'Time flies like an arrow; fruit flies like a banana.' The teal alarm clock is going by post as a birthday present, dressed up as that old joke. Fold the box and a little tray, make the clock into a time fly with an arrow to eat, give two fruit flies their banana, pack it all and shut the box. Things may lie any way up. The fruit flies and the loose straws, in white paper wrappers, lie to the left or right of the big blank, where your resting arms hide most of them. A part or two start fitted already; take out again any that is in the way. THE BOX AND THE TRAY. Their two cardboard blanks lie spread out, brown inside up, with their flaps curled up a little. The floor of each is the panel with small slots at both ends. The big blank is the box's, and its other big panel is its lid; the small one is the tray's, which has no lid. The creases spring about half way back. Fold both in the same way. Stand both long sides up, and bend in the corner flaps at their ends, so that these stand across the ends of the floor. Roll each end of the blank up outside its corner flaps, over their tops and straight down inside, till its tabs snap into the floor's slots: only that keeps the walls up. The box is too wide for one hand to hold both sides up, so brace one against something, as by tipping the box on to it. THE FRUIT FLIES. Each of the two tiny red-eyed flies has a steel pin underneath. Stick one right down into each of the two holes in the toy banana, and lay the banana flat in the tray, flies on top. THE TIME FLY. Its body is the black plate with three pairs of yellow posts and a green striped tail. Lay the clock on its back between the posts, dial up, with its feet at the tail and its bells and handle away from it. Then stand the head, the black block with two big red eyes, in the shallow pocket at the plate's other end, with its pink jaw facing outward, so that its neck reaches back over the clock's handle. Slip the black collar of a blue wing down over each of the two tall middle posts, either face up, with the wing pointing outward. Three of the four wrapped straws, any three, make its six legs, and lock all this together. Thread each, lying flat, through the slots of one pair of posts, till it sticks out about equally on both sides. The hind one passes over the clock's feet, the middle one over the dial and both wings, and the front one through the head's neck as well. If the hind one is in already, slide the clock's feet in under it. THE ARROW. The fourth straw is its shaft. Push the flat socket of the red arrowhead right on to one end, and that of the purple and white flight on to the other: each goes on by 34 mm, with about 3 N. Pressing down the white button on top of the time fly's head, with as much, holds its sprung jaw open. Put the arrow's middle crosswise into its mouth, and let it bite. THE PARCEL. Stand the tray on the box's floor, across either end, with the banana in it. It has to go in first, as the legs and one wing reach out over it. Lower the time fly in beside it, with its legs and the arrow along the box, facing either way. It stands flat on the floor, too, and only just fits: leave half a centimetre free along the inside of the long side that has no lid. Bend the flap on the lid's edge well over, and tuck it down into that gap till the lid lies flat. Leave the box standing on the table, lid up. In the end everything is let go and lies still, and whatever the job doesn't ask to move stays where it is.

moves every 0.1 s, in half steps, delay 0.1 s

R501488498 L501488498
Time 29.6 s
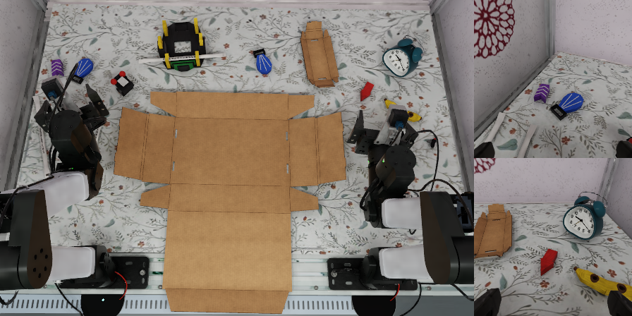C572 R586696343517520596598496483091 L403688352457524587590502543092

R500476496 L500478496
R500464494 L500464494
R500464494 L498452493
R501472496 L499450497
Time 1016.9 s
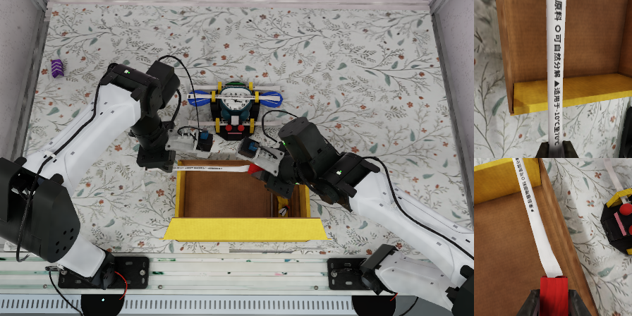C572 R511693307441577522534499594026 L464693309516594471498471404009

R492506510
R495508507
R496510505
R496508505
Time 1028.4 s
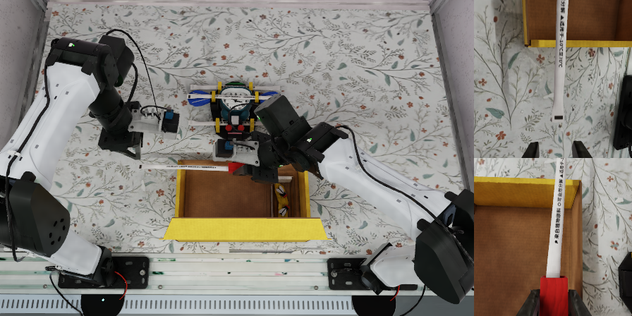C572 R500693309436577499498500600026 L450681314518595473498473404025

R506502500 L478494479495504507500
R506502502 L480494480496504505500
R504502501 L480494480496504505500
L480494480496504505500
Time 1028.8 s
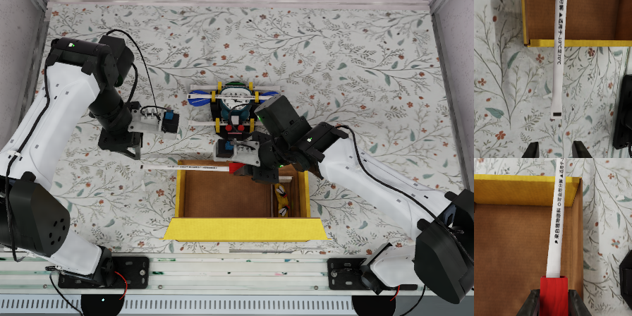C572 R500693309437578499498500600026 L449681314518595473498473404025

L479494481496504505500
L479494481496504505500
L483494483496504505500
L485496484494504504500
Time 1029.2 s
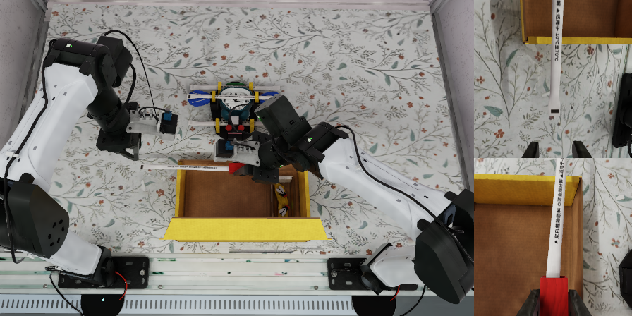C572 R500693309437578499499500600026 L449681313517595473498473404025

L487496484494504504500
L487496484496504505500
L486496486496504505500
L488496487496502505500
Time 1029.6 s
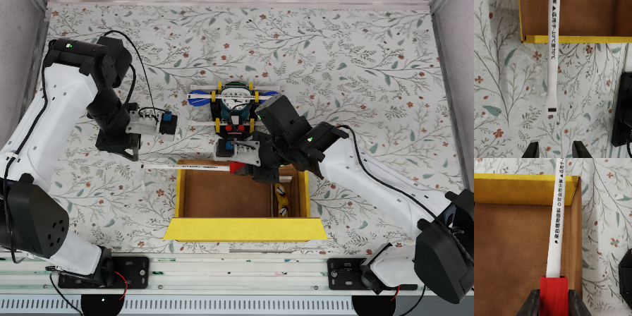C572 R501693309437578499499500600026 L448681313517595472498472404025

L488496487497502503500
L488496487497502503500
L488496487497502503500
L488496487497502503500
L488496487497502503500
L490496488497502503500
L492498488495502502500
L495498490495502502500
L495500490495502502500
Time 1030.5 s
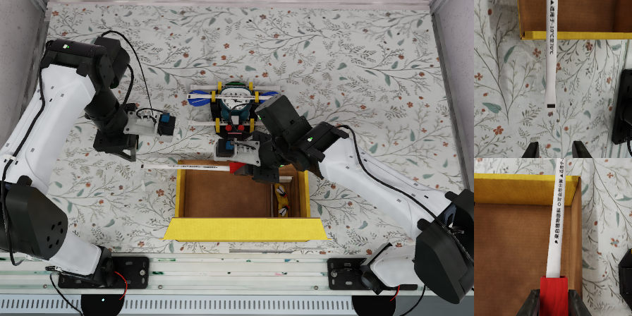C572 R501693309437578499499500600026 L447681313516595473497473404025

L495500490495502502500
L498500489495502502500
L498498489495500502500
L497498490495500502500
L497498490
L497498490
L497498490
L498498489
R523480502 L498486493505498498500
R544458504501500498500 L499476497517498494500
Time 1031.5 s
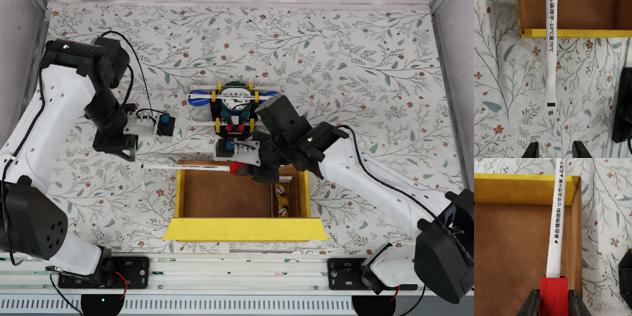C572 R501693309437578499499500600026 L447681313516595473497473404025

R552444503 L497470501525496490500
R561450502501498498500 L495474519527490491500
R568468500 L491482540527484491500
R579486496496494499500 L492492555524480492500
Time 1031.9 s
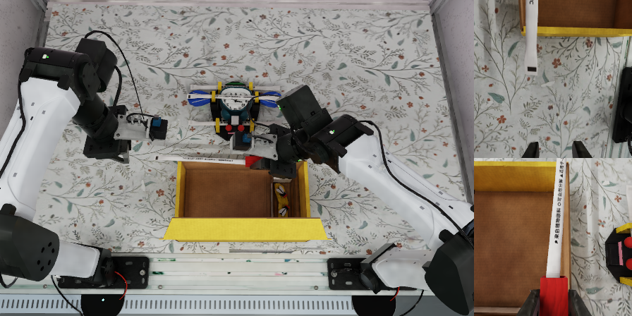C572 R511688311439579503502498600026 L445676311518597482499482402025

R555494491496492500500 L498496551520482493500
R555498480495490502500 L496502556514478497500
R560502476495488502500 L489506564511472500500
R577502478494492504500 L482510575508466501500
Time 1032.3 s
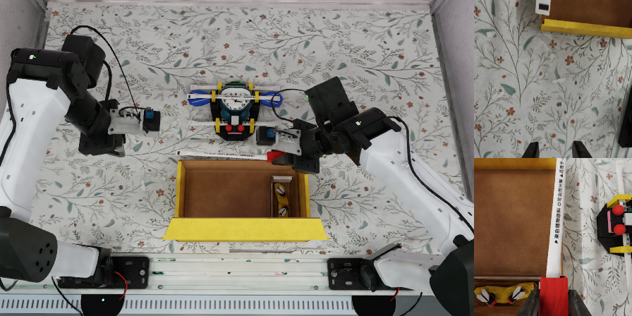C572 R521687313441581504503497600026 L443676314519597488505486401025

R553498479494492504500 L486510570506472500500
R549498472495490509500 L485514569505472504500
R554500469494490511500 L481514572504470506500
R572500467493492512500 L475516578504466506500
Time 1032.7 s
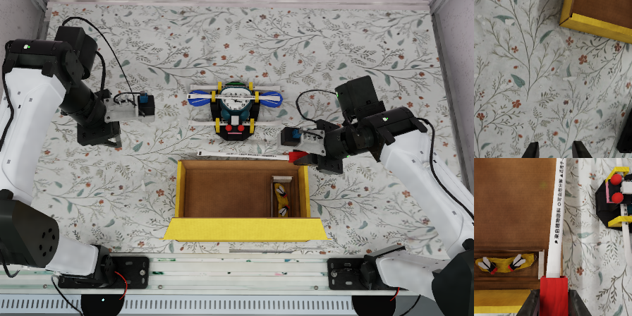C572 R534687313441581504503497600026 L439677320520597489520485403025

R549498472494492511500 L481516568505472504500
R537516469496490511500 L476518570507468505505
R534534468495488513500 L470520579509464505505
R535540470495492513500 L469520582511464506500
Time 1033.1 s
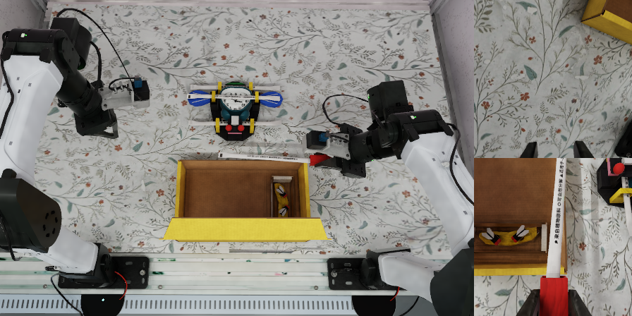C572 R546690311440580504504498600026 L436679326518598490533484407028

R518522481496492511500 L460526590513458505500
R495506485496492509500 L455526596518454505500
R485500490496492509500 L464520583518462503500
R485498490494496511500 L460520590520460503500
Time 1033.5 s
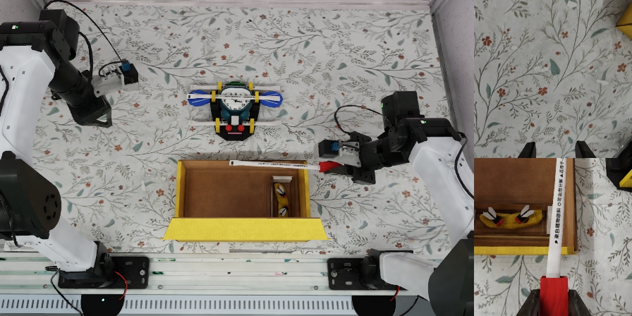C572 R551694310440580504502497600026 L430681333518598494549486414030

R485498488494496511500 L456522594522456504500
R485498488492498510500 L444528607525450503500
R487500489492498510500 L436530613526446504500
R486498491493498508500 L454522594524460505500
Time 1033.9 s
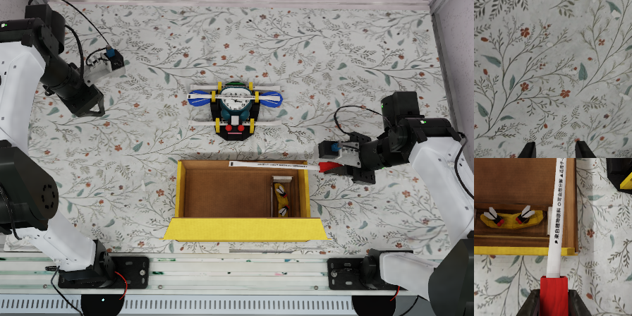C572 R550694310439579504501496600026 L422685342516599502567490427030

R486498491493498508500 L451518595526460504505
R486498491493498508500 L446518597526456504505
R486498491493498508500 L455516586525464503500
R486498491493498508500 L444518590525460503500
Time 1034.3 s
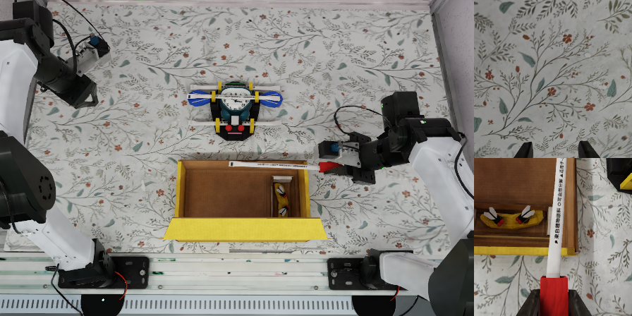C572 R550694310439579504501496600026 L417687348514598510578495438034

R488500491493498508500 L440518595527456502500
R493500491493500506500 L451516584525464501500
R494500493494500504500 L441518589527460502500
R496500494 L436518596529456502500
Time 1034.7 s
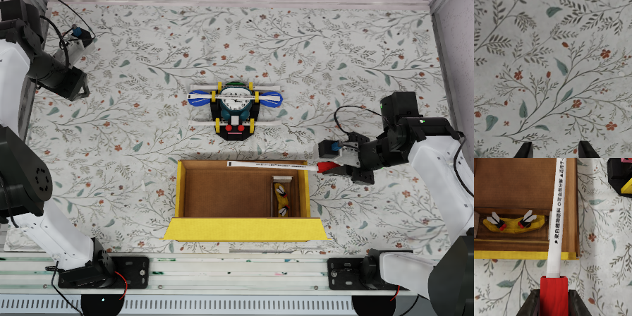C572 R549693309437577502501498600026 L408690356511598519589499455034

R498500495 L448516585525464503500
R498502495 L439518588527460502505
R498502495 L431514592529456502505
R498502495 L441506582527464502500
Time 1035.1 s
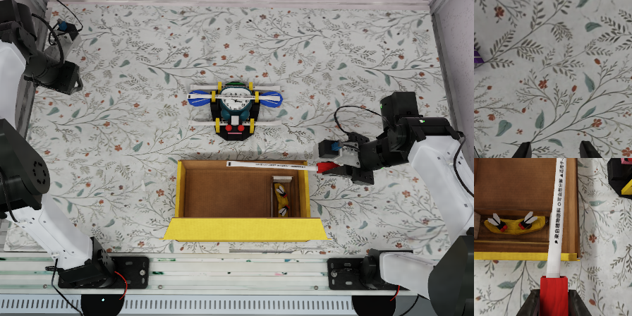C572 R549693309436577502501498600026 L402694362507596526596501471037

R500502496 L431510585529460502500
R500502496 L425512589532458501500
R500502496 L439508582529466502500
R498500495 L432510583529464502500
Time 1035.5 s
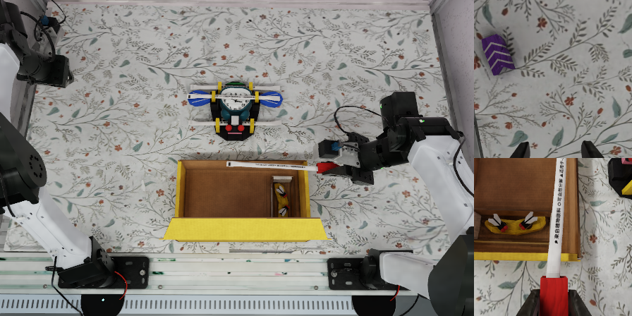C572 R549693309436577502501499600026 L395696367503595532599501487039

R498500495 L435508580531464503500
L435506582531464503500
L442512574528468504500
L451518567525474503500
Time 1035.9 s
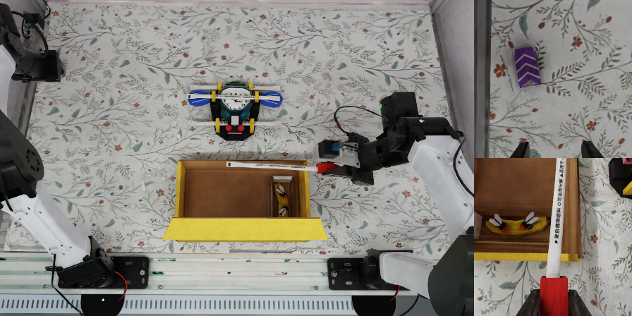C572 R549693309436577501501499600026 L387699373498592538600501504039

L460518562522480504500
L466518556522484504500
L468516552519486505500
L470518546518488505500
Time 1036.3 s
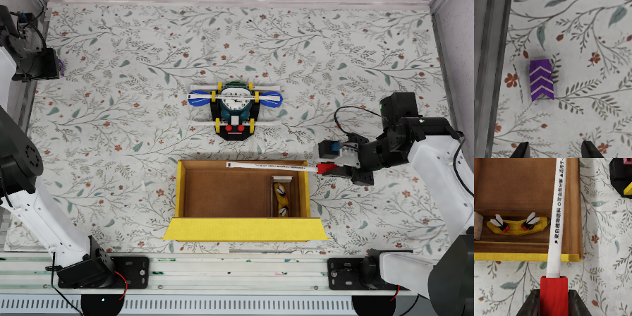C572 R549693308436577501501500600026 L383702376495591542599500512039

L471524543516488504500
L472526541516488504500
L472526539514488503500
L478520536514490503500
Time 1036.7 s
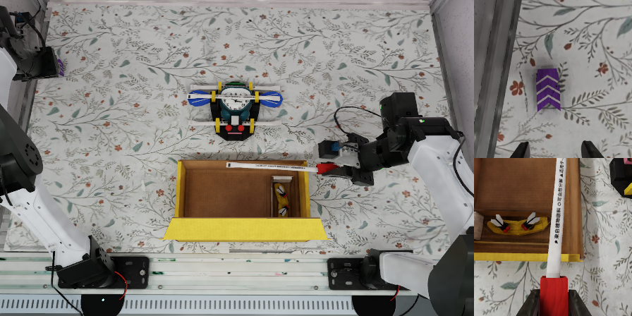C572 R549693308436577501501500600026 L381703378493590544599500515039

L480516535513492505500
L481512533513494505500
L482512532511494504500
L484512530511494504500
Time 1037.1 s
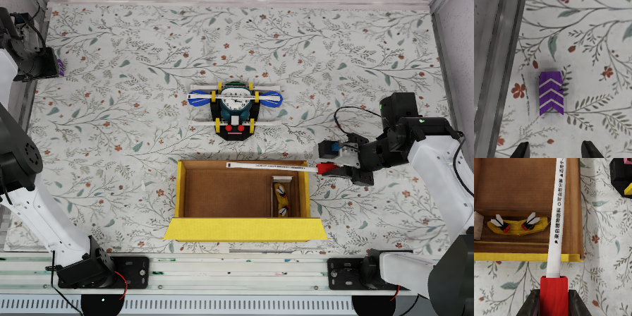C572 R549693308436577501501500600026 L381704378492589545599500517039

L484512530511494504500
L484512530511494504500
L484512530511496504500
L484512530511496504500
L485512529511496504500
L485512529511496504500
L485512529509496504500
L484510530511496504500
L484508530511496504500
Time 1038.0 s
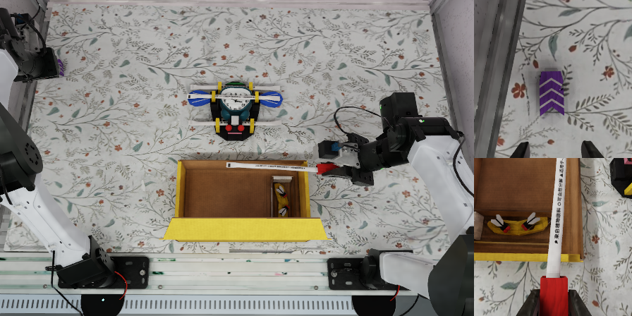C572 R549693308436577501501500600026 L381705378492589544599500517039

L484508530511496504500
L484508530511496504500
L484510530511496504500
L484510530511496504500
L485508529509496504500
L486504527509496504500
L486502527509496504500
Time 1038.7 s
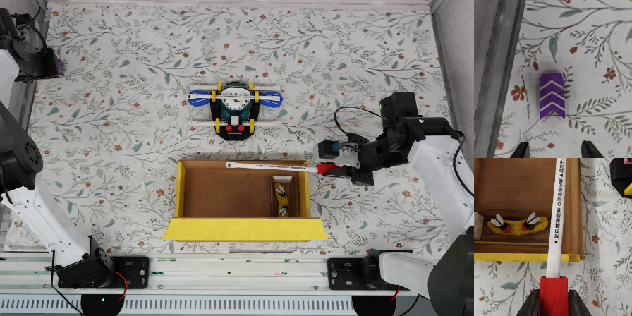C572 R549693308436577501501500600026 L380706379492589545599500517039

L486500527511496504500
L486500527511496504500
L486500527511496504500
L486500525509496504500
L486500525509496504500
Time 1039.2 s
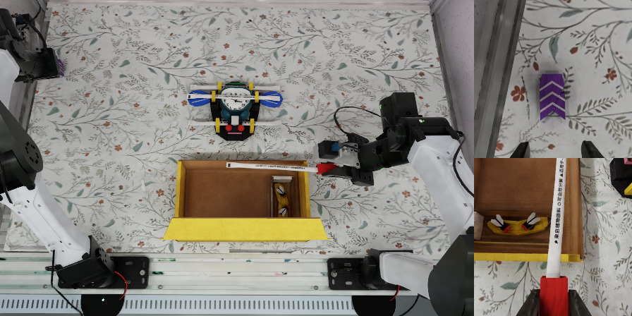C572 R549693308436577501501500600026 L380706379492589545599500517039

L489500524509496504500
L490498522509496504500
L490496522509496504500
L490498520508498501500
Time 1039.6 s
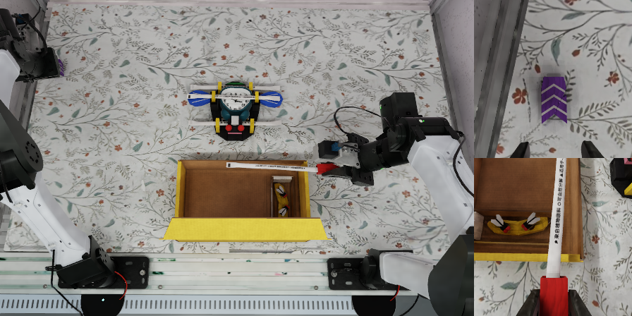C572 R549693308436577501501500600026 L380706380491589545598501518039

L490498520508498501500
L490498520507498503500
L492498521507498503500
L492498521507498503500
L492498521508498501500
L494498521508498501500
L494498521507498503500
L492498521507500503500
L492498521507500503500
L492498521507500503500
L492498521507500503500
L492496521507500503500
L495494519507500503500
L494490515507500503500
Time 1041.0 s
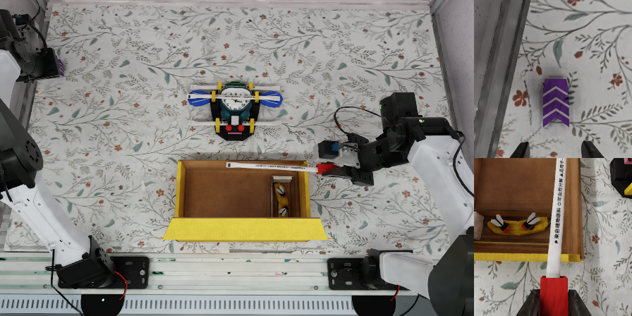C572 R549693308436577501501500600026 L379707380491589546598501519039

L494486515507500503500
L495488513506500502500
L496488511506500502500
L496490511506500502500
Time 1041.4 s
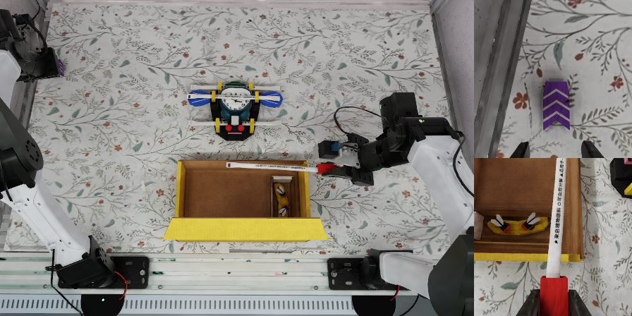C572 R549693308436577501501500600026 L379707381491588546598501519039

L496490511506500502500
L498490512506500502500
L498490512
L496490509
L496490509
L499500513
L501508515
L502516518
L503516514
L502516511
L500516511
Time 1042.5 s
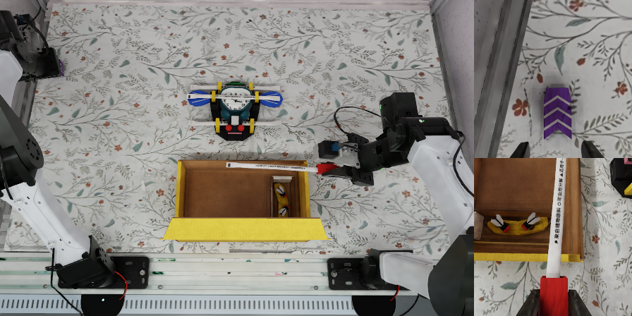C572 R549693308436577501501500600026 L379709382490587547598501519039

L503518510
L503522510
L503522508
L502516505
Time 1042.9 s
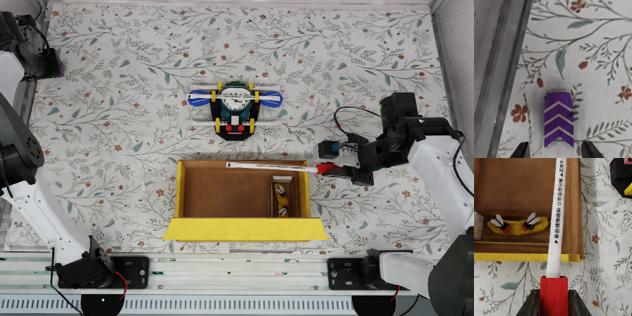C572 R549693308436577501501500600026 L378711383490587548598501519039

L505512504
L506508502
L506508502
L506510500
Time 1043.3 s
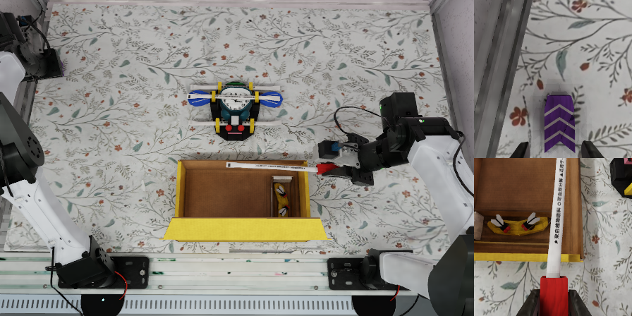C572 R549693308436577501501500600026 L378711384490587548598501519039

L506508500
L506508500
L504508501
L506508502
L506508502
L506506502
L504506501
L506508502
L506506502
L506506502
L506506502
L506506502
L506506502
L504508500
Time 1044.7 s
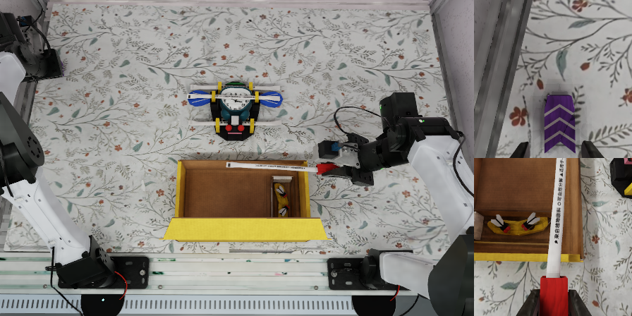C572 R549693308436577501501500600026 L378712384490587549598501519039

L506506500
L504504501
L503500503
L503500503
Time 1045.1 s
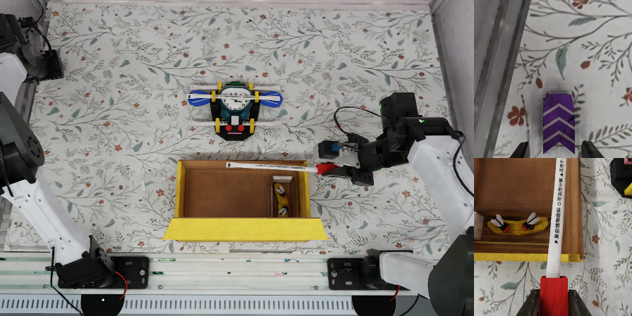C572 R549693308436577501501500600026 L378713383489587548598501520039

L502508507
L502516511
L501520513
L501516515
L499504519
L497498520
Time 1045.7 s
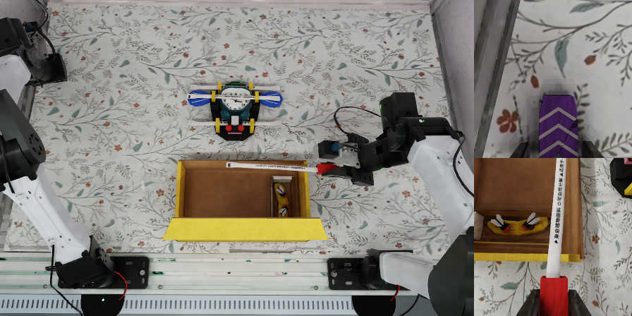C572 R549693308436577501501500600026 L379718383490588546598500519039

L497496525506500502500
L498498523
L497498518
L499498513
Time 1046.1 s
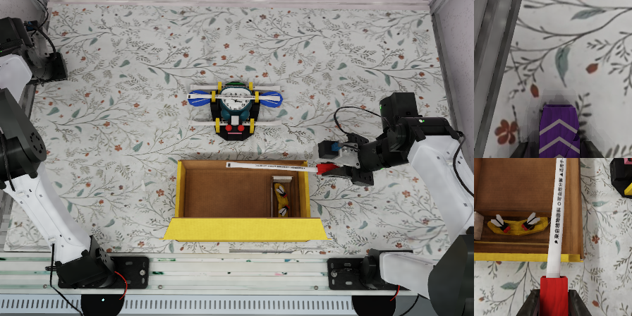C572 R549693308436577501501500600026 L378718385490587548598501520039

L501498509
L501498509
L501498509
L501498509
L501498509
L501498509
L502498507
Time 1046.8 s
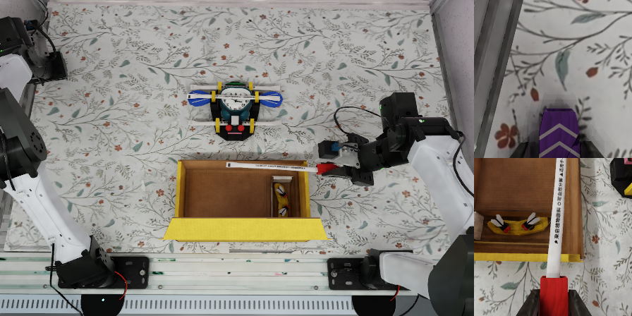C572 R549693308436577501501500600026 L378718386490587548598501520039

L503498503
hold
hold
hold
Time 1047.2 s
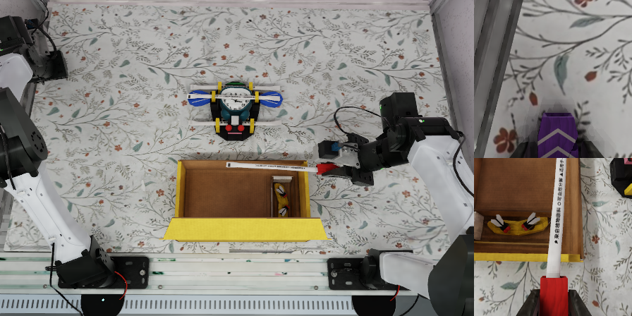C572 R549693308436577501501500600026 L378718387490587548598501520039

L500498500500500500494
L500498500500500500494
L500498500500500500488
L498498499500500500488
L498498499500500500488
